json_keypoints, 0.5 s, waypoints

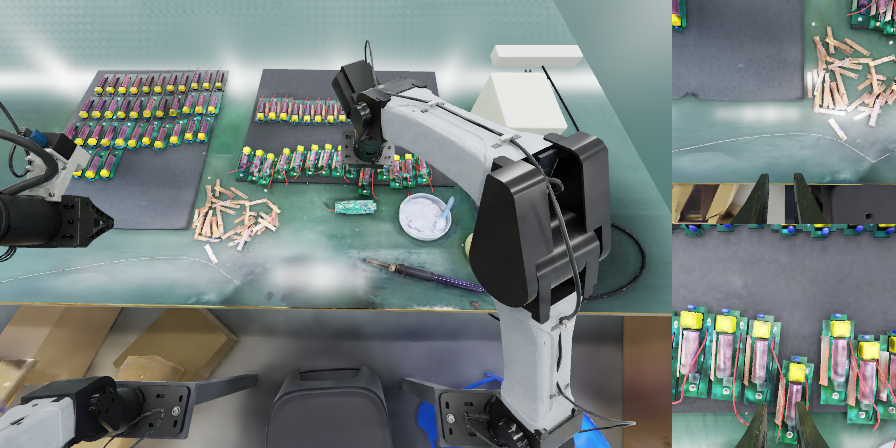R 480 -91 59, 38 1 -93, -1 -100 -2, 22. L 265 330 175, 41 0 -91, 0 -100 0, 19. Camera 81 -45 566, 43 2 -90, 2 -100 -1
{"right": {"points": [434.7, -92.3, 169.9, 480.4, -70.0, 59.2, 480.0, -112.0, 58.6]}, "left": {"points": [215.2, 330.2, 284.1, 264.6, 310.5, 174.7, 264.8, 349.8, 174.8]}}

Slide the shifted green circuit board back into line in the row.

{"right": {"points": [453.1, -102.1, 165.3, 504.5, -82.7, 56.5, 501.4, -125.3, 55.8]}, "left": {"points": [215.0, 330.2, 284.3, 264.6, 310.1, 175.0, 264.8, 350.1, 175.1]}}
